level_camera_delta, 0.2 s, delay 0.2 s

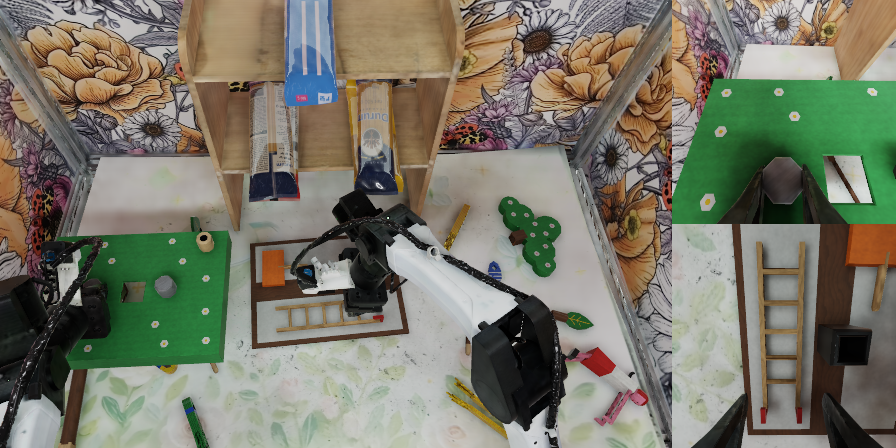R 32 850 374, -26 97 -2, -11 -1 99, 61. L -379 734 330, -5 62 79, 100 0 6, 28. Camera 926, 1 85 53, 100 -1 0

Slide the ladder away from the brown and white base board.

R490514504503502503499 L500500500500500500472
